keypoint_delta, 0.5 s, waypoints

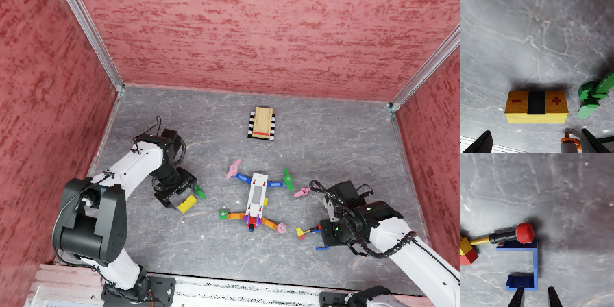R 305 775 132, 1 100 1, 100 -1 5, 20. L -143 773 249, 24 94 -24, 69 1 72, 75. Camera 827, 1 88 47, 100 -1 0

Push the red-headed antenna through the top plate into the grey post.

R498529499507499500498499500 L500500500503500503497500497
